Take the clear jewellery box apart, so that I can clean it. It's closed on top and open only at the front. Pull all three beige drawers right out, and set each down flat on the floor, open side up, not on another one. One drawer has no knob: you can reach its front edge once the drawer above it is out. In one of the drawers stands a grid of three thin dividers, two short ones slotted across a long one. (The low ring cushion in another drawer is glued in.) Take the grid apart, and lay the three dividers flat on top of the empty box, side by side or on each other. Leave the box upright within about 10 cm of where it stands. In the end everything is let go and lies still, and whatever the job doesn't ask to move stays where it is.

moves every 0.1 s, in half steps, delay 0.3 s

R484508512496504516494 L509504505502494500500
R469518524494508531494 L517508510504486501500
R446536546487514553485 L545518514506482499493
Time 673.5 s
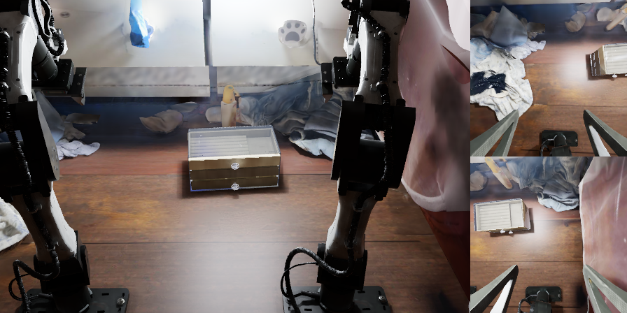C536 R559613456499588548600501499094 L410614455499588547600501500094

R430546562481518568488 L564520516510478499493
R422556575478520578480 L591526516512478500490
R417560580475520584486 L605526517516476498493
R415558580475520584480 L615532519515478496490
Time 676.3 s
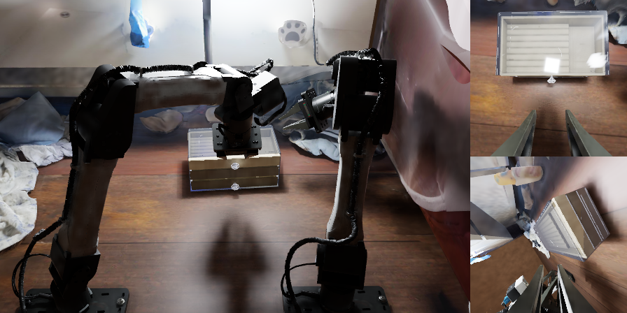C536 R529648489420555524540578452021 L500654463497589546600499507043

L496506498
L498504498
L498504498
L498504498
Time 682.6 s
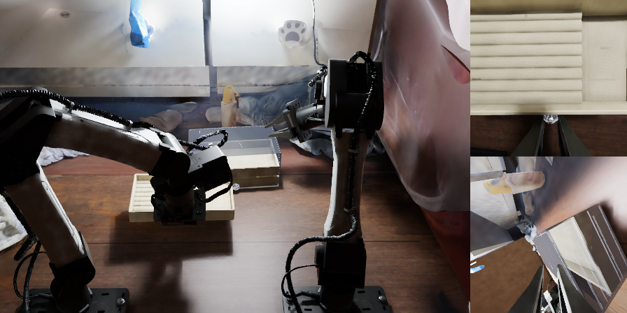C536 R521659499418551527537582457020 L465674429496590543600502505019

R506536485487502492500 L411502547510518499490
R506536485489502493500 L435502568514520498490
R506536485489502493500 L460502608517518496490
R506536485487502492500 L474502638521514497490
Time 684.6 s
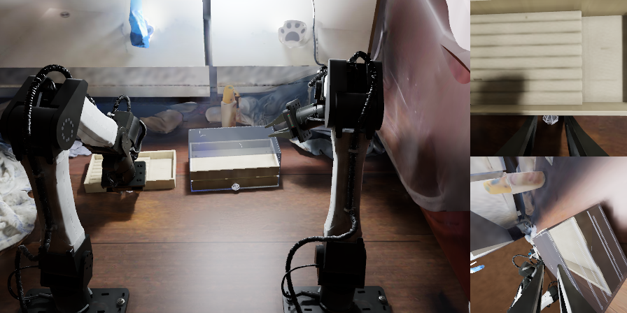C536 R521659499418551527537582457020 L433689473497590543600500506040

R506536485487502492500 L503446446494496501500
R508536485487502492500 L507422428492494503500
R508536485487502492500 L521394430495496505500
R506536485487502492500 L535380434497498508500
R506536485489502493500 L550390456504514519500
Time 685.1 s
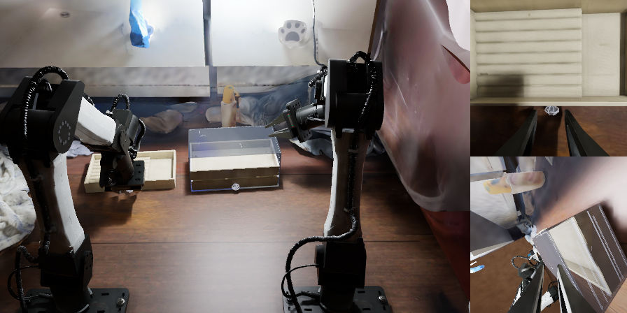C536 R521659499418551527537582457020 L433685471497591541600500507040

R508536487489502493500 L558408471510530532500
R508536485487502492500 L568440476509546543500
R506536485487502492500 L575456481510554552500
R506536485487502492500 L582462488509560556495
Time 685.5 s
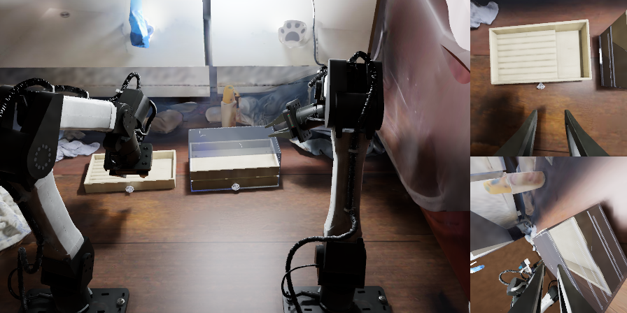C536 R521659499418551527537582457020 L442668465496589545600504500040

R508536485489502493500 L588472491509562558495
R508536485487502492500 L588476491509564560495
R506536485487502492500 L588476491509564560500
R508536485487502492500 L590472493511566560500
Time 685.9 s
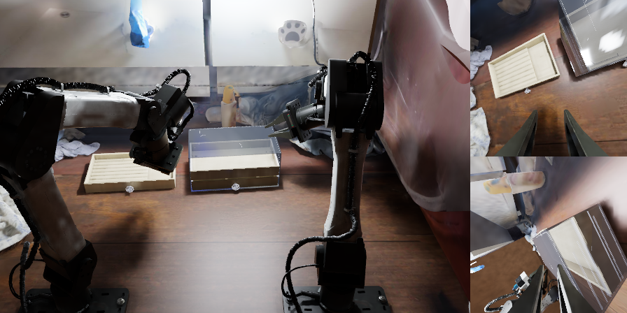C536 R521659499418551527537582457020 L460662464493585552590528466036

R508536485487502492500 L589472495511566560500
R506536485489502493500 L590472493510566562500
R506536487489502493500 L592472492510568562500
R506536485489502493500 L592474492511566560494
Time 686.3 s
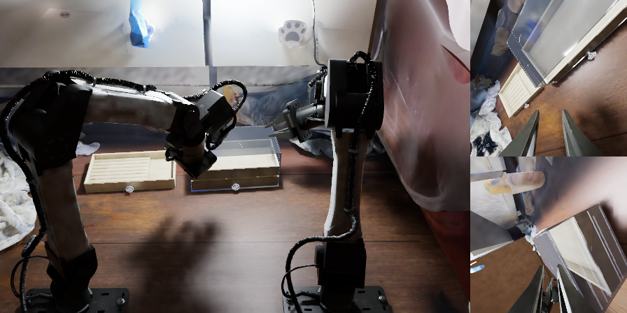C536 R521659499418551527537582457020 L479660463492581558563549440034

R506536485487502492500 L590474491511564558494
R506536485487502492500 L572478491509548543500
R506536485487502492500 L556482491508534531500
R506536485487502492500 L525484491505518523500
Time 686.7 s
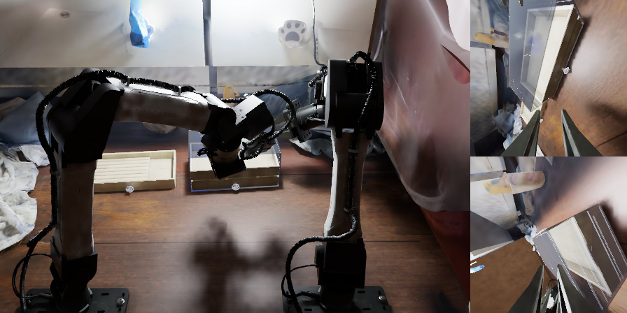C536 R521659499418551527537582457020 L497658463494576564524564427029

R506536485487502492500 L505488493504510517500
R506536485487502492500 L493490493502504512500
R508536485487502492500 L491492493503502510500
R508536485487502492500 L491492493503502508500
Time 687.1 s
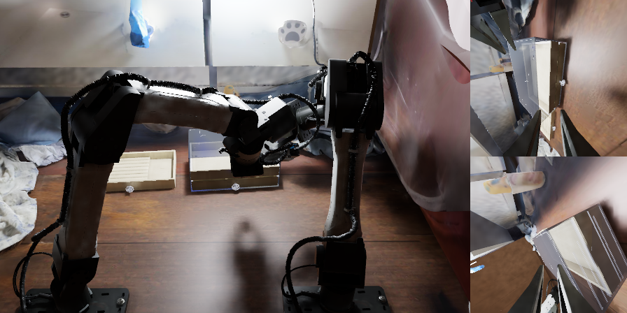C536 R521659499418551527537582457020 L506657462497574567508567426029

R506536485487502492500 L491492493503500508500
R508536487489502493500 L493492493503500506500
R508536485489502493500 L497492494
R506536485487502492500 L498492498
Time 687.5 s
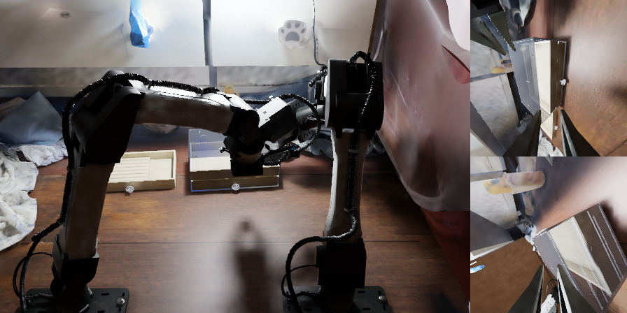C536 R521659499418551527537582457020 L505657462496574567505567426029

R506536485487502492500 L500492500
R506536485487502492500 L500494502
R508536485487502492500 L502496500
R508536485487502492500 L502496500
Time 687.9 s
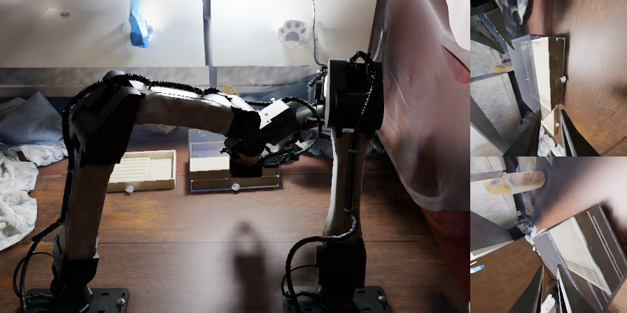C536 R521659499418551527537582457020 L504656461493573568503568427029

R506536485487502492500 L502496500
R506536485489502493500 L502496500
R508536485489502493500
R508536485487502492500
R506536485487502492500 L504506513501500494500
R506536485487502492500 L509514525503502492500
R508536485487502492500 L504540545503500492500
R508536485487502492500 L498564560503500492500
R506536485487502492500 L486586563498498498500
R508536485489502493500 L483600554
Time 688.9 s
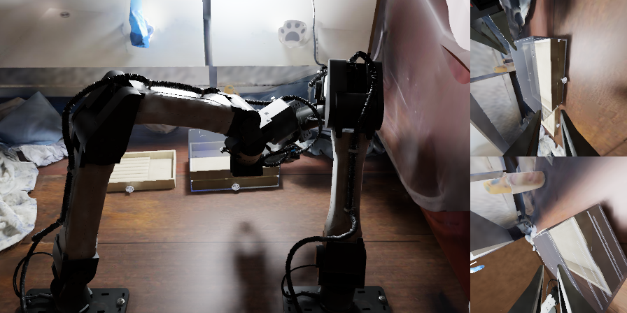C536 R521659499418551527537582457020 L505656463495572569504569428029

R508536487489502493500 L493590541494504501500
R508536485489502493500 L498576532494506501500
R506536485487502492500 L504566531496506499500
R506536485487502492500 L502566531494506499500
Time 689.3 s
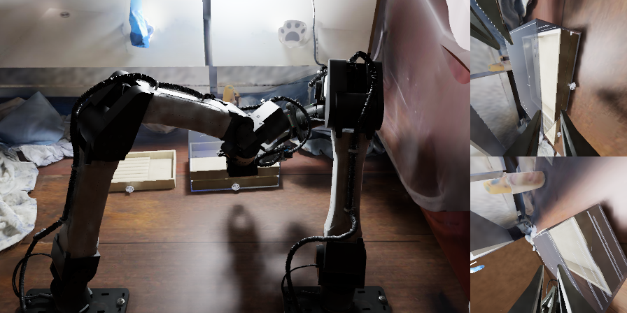C536 R521659499418551527537582457020 L501665472492571570507570429029

R506536485487502492500 L494570528494504501500
R506536485487502492500 L489570525492502503500
R508536485487502492500 L492558517494502501500
R508536485487502492500 L495546511
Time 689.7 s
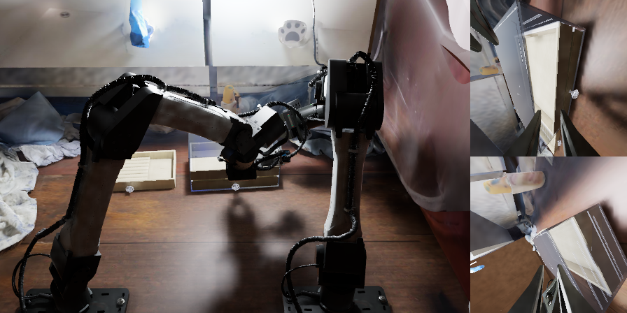C536 R521659499418551527537582457020 L502670476493572569506570429029

R508536485487502492500 L497538506
R508534485489502493500 L497536506
R506534485489502493500 L495536505
R508536485489502493500 L495534505
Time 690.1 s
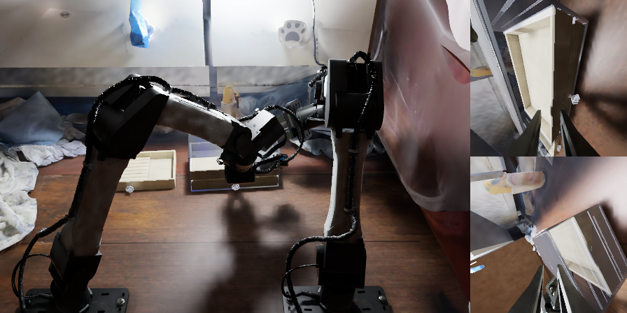C536 R521659499418551527537582457020 L501673478492572569506569428028

R508534485489502493500 L496532503
R508534485489502493500 L500522500
R506534485489502493500 L502512496
R508534485489502493500 L504502497
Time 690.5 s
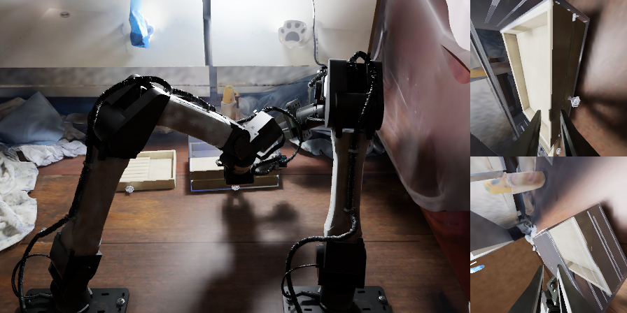C536 R521659499418551527537582457020 L500675479492572569506569428028

R506534485489502493500
R508534485489502493500
R508534485489502493500
R508534485489502493500 L498500486
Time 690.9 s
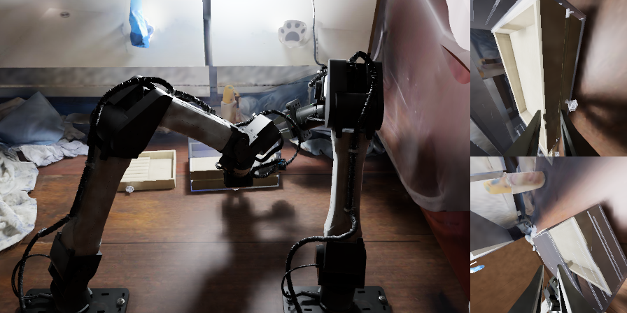C536 R521659499418551527537582457020 L500677479493573568506568427028

R506534485489502493500 L497500473500496500500
R506534485489502493500 L499498458
R508534485489502493500 L503490446
R508534485489502493500 L503490430
R508534485489502493500 L500490421
R506534485489502493500 L498494423492500501500
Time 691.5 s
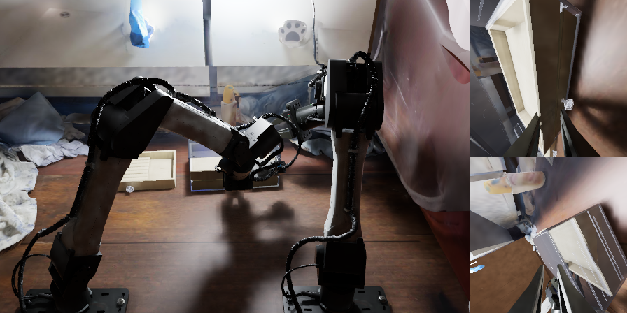C536 R521659499418551527537582457020 L500678477492573568506569427028

R508534485489502493500 L495498427488502502500
R508534485489502493500 L490502434469504504500
R508534485489502493500 L484506435453506506500
R508534485487502492500 L483504441439506504500
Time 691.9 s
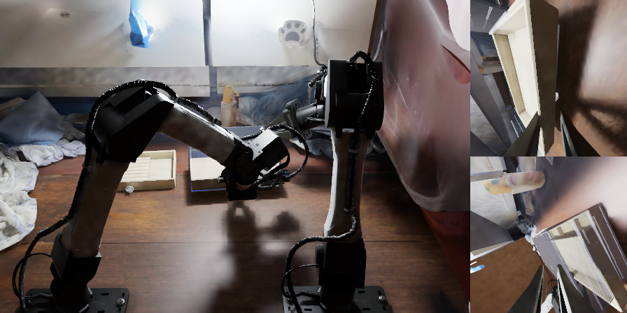C536 R521659499418551527537582457020 L502678468492571570507570429029

R508534487489502493500 L481504441429506503500
R508534485487502492500 L483504443427504503500
R508534487489502493500 L482502449429502503500
R508534487489502493500 L481504455431502503500
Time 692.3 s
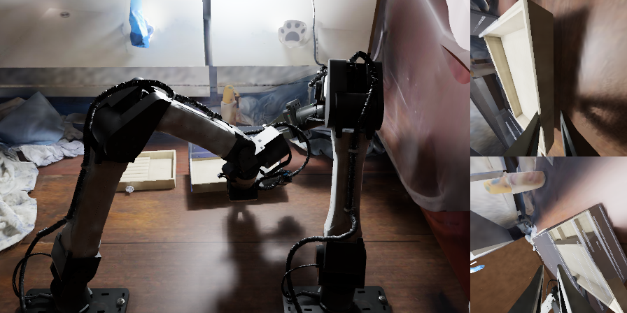C536 R521659499418551527537582457020 L503678465495582556507557418029

R508534487487502492500 L480502455431502503500
R508534485489502493500 L481498457433502504500
R508534487489502493500 L481494459433504504500
R508534487489502493500 L487494474445502503500
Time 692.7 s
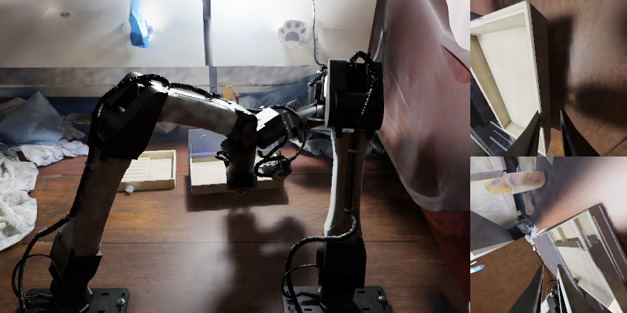C536 R521659499418551527537582457020 L503678463498595531509531405029

R508534487489502493500 L490492487456500500500
R508534485489502493500 L488492484467500502500
R508534485487502492500 L487490476475502505500
R508534487489502493500 L486490470481502506500
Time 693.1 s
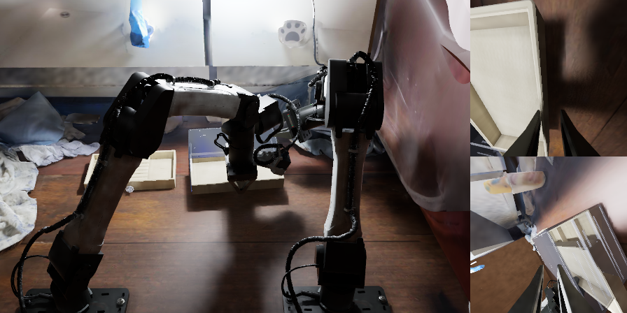C536 R521659499418551527537582457020 L504678464501600509510509401029

R508534487489502493500 L487490472485502506500
R508534485487502492500 L487492476487502504500
R508534487489502493500 L489492478489502505500
R508534487489502493500 L490492483491502505500
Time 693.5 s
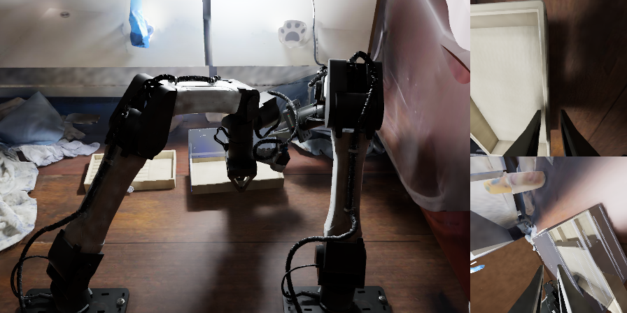C536 R521659499418551527537582457020 L503678464501600503510503401029

R508534487489502493500 L492494487494500503500
R508534487489502493500 L493496491
R508534487489502493500 L495502493
R508534487489502493500 L496502498
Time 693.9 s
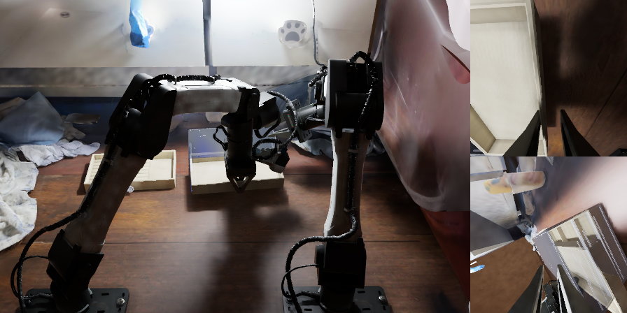C536 R521659499418551527537582457020 L503677462500600500509500400029

R508534485487502492500
R508534485487502492500
R508534485489502493500
R508534485489502493500
R508534487489502493500
R508534485489502493500
R508534485487502492500
R508534487487502492500
R508534487487502492500
R508534485489502493500
R508534485487502492500
R508534485487502492500
R508534487489502493500
R508534487489502493500
R508534485487502492500
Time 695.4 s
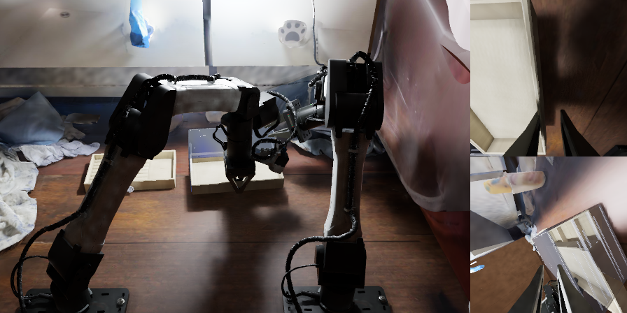C536 R521659499418551527537582457020 L502677462499600499509499400029

R508534487489502493500
R508534487489502493500 L500498500500500500472
R508534487489502493500 L500498500500500500472
R508534487489502493500 L500498500500500500490
R508534485487502492500
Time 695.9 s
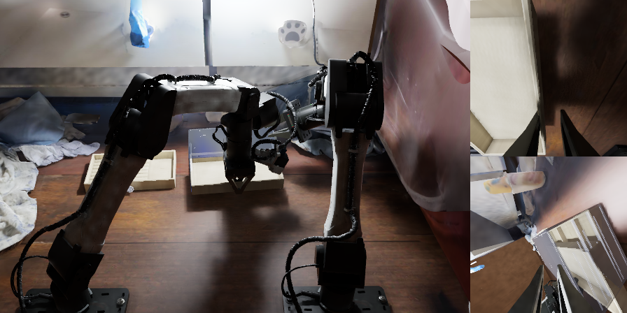C536 R521659499418551527537582457020 L502677461499600499509499400011

R508534485487502492500
R508534485487502492500
R508534485489502493500
R508534487489502493500
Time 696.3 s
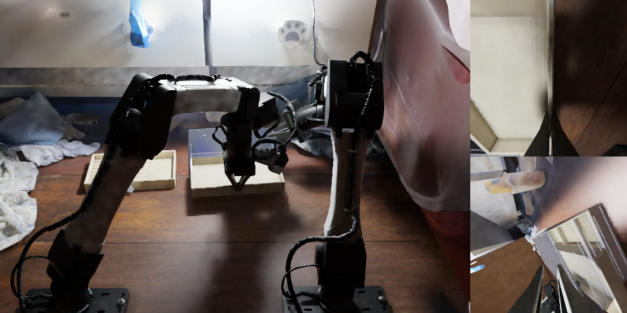C536 R521659499418551527537582457020 L502677461499600499509499400003

R508534487487502492500 L502498500
R508534485487502492500 L502498502
R508534487489502493500 L505496489502498498498
R508534487489502493500 L508494473
R508534487489502493500 L511494449502496498498
R508534485489502493500 L513492427500494498498
R508534485487502492500 L519492402500494498498
R508534487487502492500 L523490384499494496498
R508534487489502493500 L501488385499500494498
R508534487489502493500 L479488393499502492498
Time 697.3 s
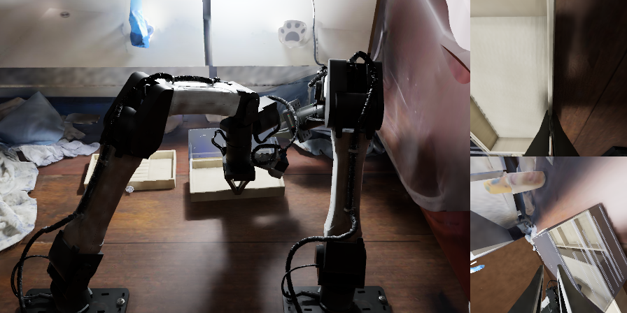C536 R521659499418551527537583457020 L502677456499600501510501400003

R508534487489502493500 L431486427497504492498
R508534487487502492500 L407474474508506487498
R508534487487502492500 L394464509514506482498
R508534487489502493500 L388464522517508480498
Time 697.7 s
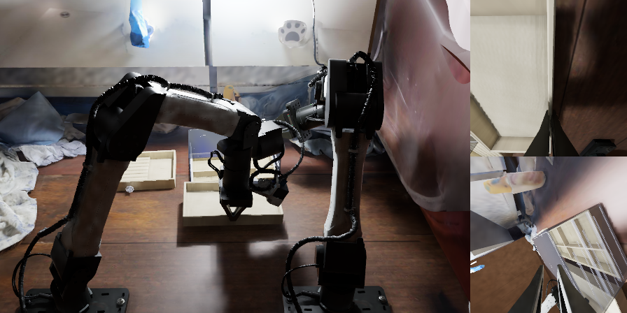C536 R521659499418551527537583457020 L494681432491599493506494400003

R508534487489502493500 L387472520516512482498
R508534487487502492500 L385478516516516486498
R508534487487502492500 L385484520516518486498
R508534487487502492500 L384488524518518488498
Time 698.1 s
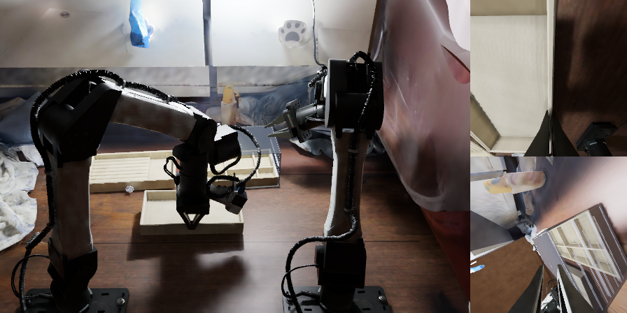C536 R521659499418551527537583457020 L473678430493599492508492401003

R508534487489502493500 L393496531518516488498
R508534485487502492500 L407500537519514490498
R508534485487502492500 L436506544521512493498
R508534487487502492500 L458510547523510493498
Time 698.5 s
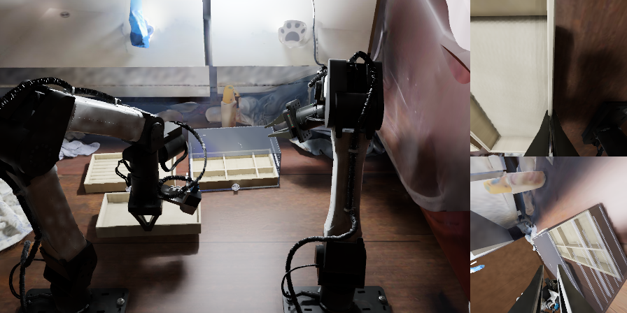C536 R521659499418551527537583457020 L447678428496600491508491401003

R508534485487502492500 L482516548523508495498
R508534487489502493500 L494520548521504497498
R508534485487502492500 L503514541519504496498
R508534487487502492500 L504512535514504498498
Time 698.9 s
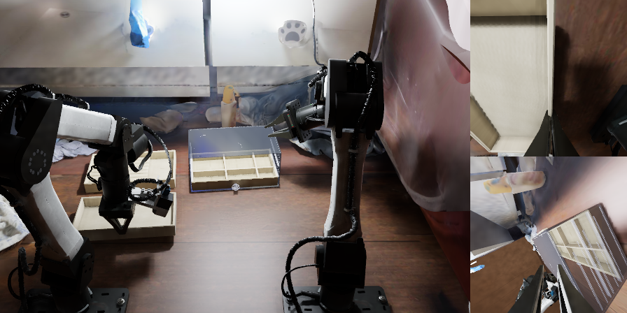C536 R521659499418551527537583457020 L437682429499600491508491401003

R508534485487502492500 L502504529514502500522
R508534487487502492500 L503502525512502500522
R508534487489502493500 L502498518508502499516
R508534487489502493500 L500496514506502501500
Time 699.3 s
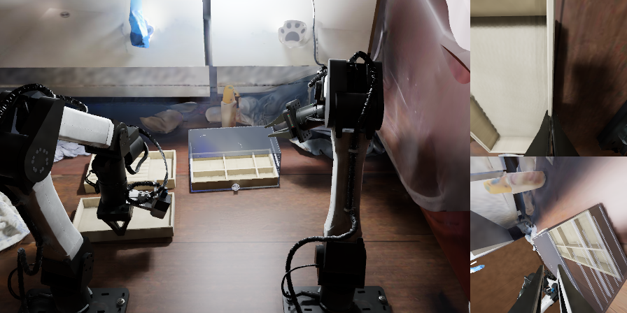C536 R521659499418551527537583457020 L437684431499600494508494401008

R508534485487502492500 L499480508504502501500
R508534485487502492500 L496462499500502502500
R508534487487502492500 L507430511504496501500
R508534487487502492500 L519400529512490498500
R508534487489502493500 L549404557532464486500
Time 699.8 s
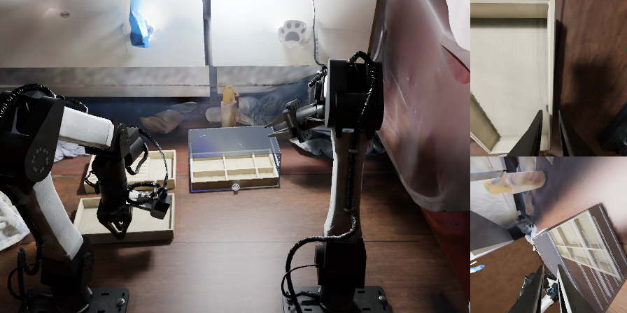C536 R521659499418551527537583457020 L437684430499600493508493401024

R508534487487502492500 L570422565546440474500
R508534487487502492500 L589450562549428466500
R508534487487502492500 L603460576555420461500
R508534487489502493500 L609468578558418459507
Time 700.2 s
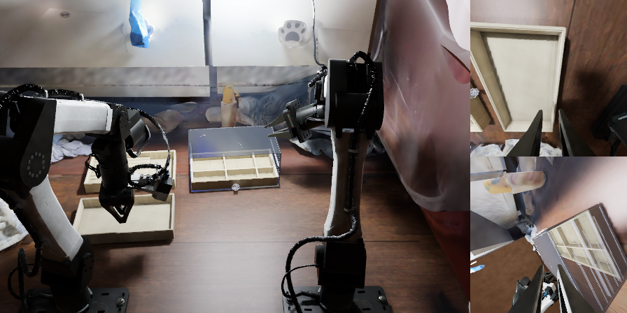C536 R521659499418551527537583457020 L440674434501600498516498401024

R508534485487502492500 L609468580558416457507
R508534487487502492500 L606462586562414455506
R508534487489502493500 L603454592566412454500
R508534487489502493500 L603450590567412452500
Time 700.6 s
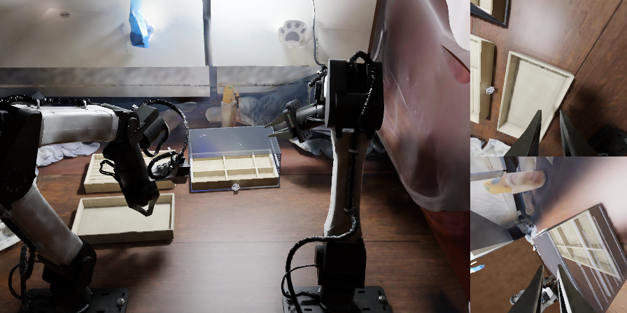C536 R521659499418551527537583457020 L455672438511598519550511414030

R508534487487502492500 L603450590567412452500
R508534487487502492500 L600456585565414452500
R508534487487502492500 L599454581565414452500
R508534487487502492500 L601446579567414448506
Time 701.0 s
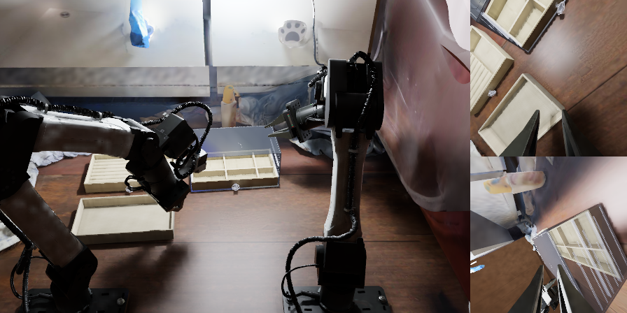C536 R521659499418551527537583457020 L470672443513589544577519439033

R508534487487502492500 L607434580569416446506
R508534487487502492500 L613428579570420444506
R508534487489502493500 L612430573567424446500
R508534487487502492500 L603440560556442455500
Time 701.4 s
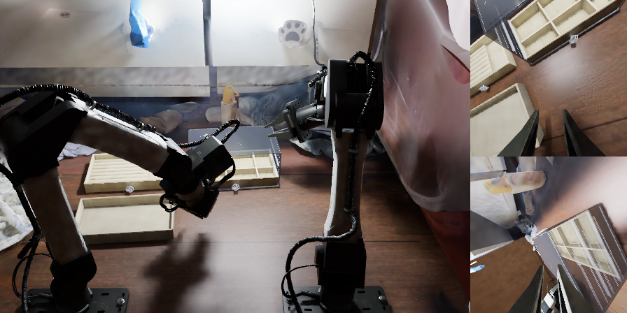C536 R521659499418551527537583457020 L482676448501578562593521471038

R508534487487502492500 L591448546545458465500
R508534487489502493500 L555452531535472476500
R508534485487502492500 L529454524528482483500
R508534487487502492500 L512458518524488489500
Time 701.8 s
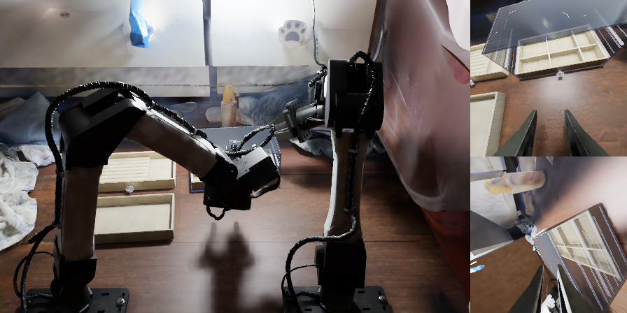C536 R521659499418551527537583457020 L498674455495565576600509500041

R508534487489502493500 L512460516521490491500
R508534487489502493500 L512462516519492492500
R508534487487502492500 L512462514519494492500
R508534485487502492500 L512466514517494492500
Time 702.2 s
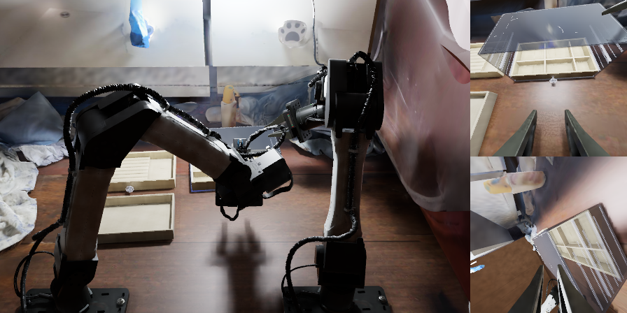C536 R521659499418551527537583457020 L500673456493562578600505505041

R508534487489502493500 L511474509513496494500
R508534487487502492500 L509480509509498495500
R508534487487502492500 L505488507504498497500
R508534487487502492500 L506494503
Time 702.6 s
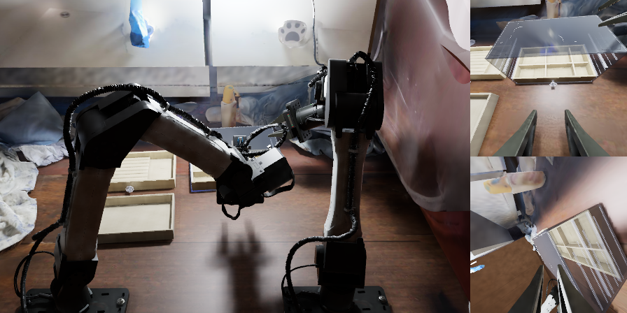C536 R521659499418551527537583457020 L501670457492558581600503508041

R508534487489502493500 L506498503
R508534485487502492500 L504500501
R508534487487502492500
R508534485487502492500
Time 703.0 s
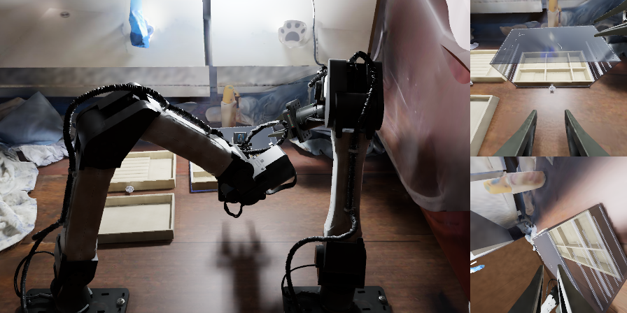C536 R521659499418551527537583457020 L502668458491556583600502509041

R508534487489502493500
R508534487487502492500
R508534487487502492500
R508534487489502493500
R508534487487502492500
R508534487487502492500
R508534487487502492500
R508534487487502492500
R508534485487502492500
R508534487489502493500 L509510509501504496500
R508534487489502493500 L516518520503506492500
R508534487487502492500 L511542538503506494500
R508534487487502492500 L502566547500506500500
R508534487489502493500 L484578548497504506500
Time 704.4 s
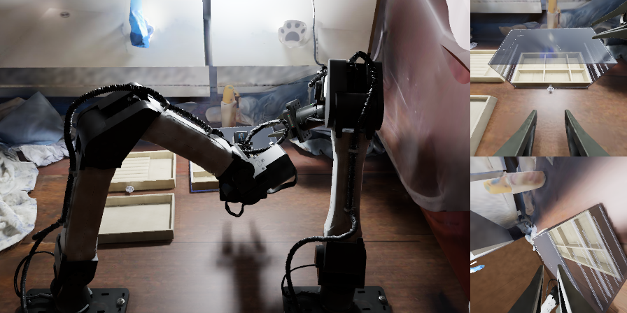C536 R521659499418551527537583457020 L504668459494555584600498508041

R508534487489502493500 L478572544495504507500
R508534487487502492500 L483554536495504505500
R508534485487502492500 L488542533497504506500
R508534487487502492500 L488538533497504506500
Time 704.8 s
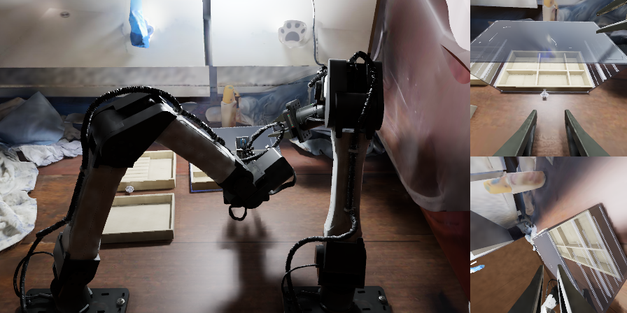C536 R521659499418551527537583457020 L504676465495554584600498508041

R508534487487502492500 L486538532497504506500
R508534487487502492500 L484534532495504505500
R508534487489502493500 L482532532495502505500
R508534485487502492500 L485524522
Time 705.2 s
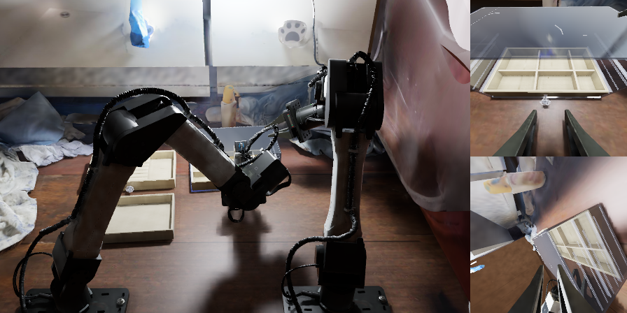C536 R521659499418551527537583457020 L503683471494554584600499508041

R508534487487502492500 L492516513
R508534487489502493500 L497508506
R508534487487502492500 L498504504
R508534485487502492500 L498504504
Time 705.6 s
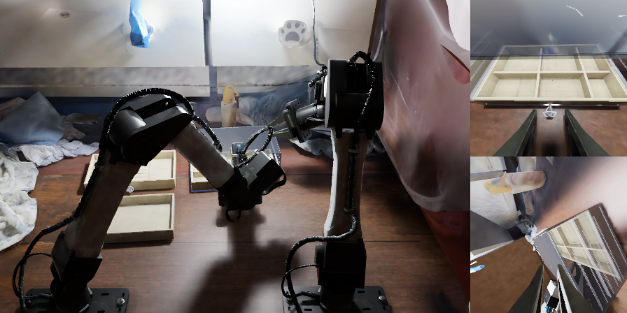C536 R521659499418551527537583457020 L501686474492555583600501509041

R508534487489502493500 L498504504
R508534487487502492500 L496504503
R508534487487502492500 L496504503
R508534487487502492500 L496504501
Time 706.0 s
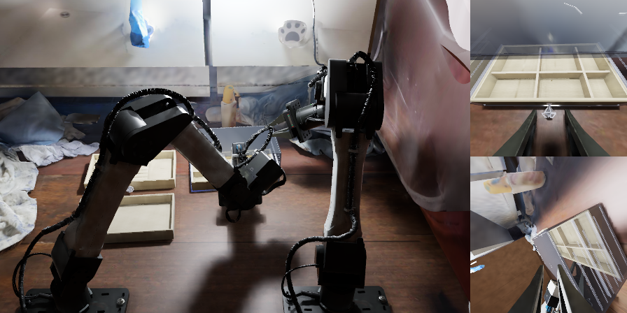C536 R521659499418551527537583457020 L501686474493555583600501508041

R508534487487502492500 L496504499
R508534485487502492500 L496504498
R508534487489502493500 L496504498
R508534487487502492500 L496504498
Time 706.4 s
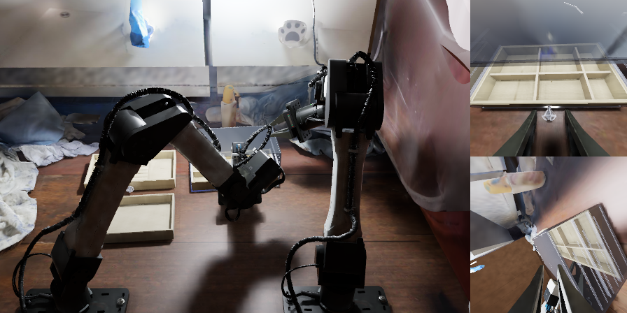C536 R521659499418551527537583457020 L501686475494556583600501507041

R508534485487502492500 L496504498
R508534485487502492500 L496504498
R508534487487502492500 L496504498
R508534487487502492500 L496504498
R508534487487502492500 L496502498
R508534487489502493500
R508534487487502492500
R508534487487502492500
R508534487487502492500
